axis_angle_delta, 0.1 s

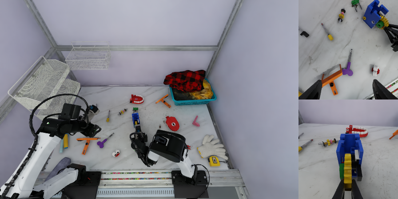R 278 4 62, 94 23 -24, 23 -97 -2, 11. L 226 232 221, 43 -25 -87, -50 -86 0, 78. Camera -105 -70 883, 62 -1 -79, -1 -100 1

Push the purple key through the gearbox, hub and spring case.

right position: 0.7 -0.2 -0.7; rotation: -0.90 0.33 -0.30 1.8; gripper: 0.0
left position: 0.0 0.0 0.0; gripper: 7.9
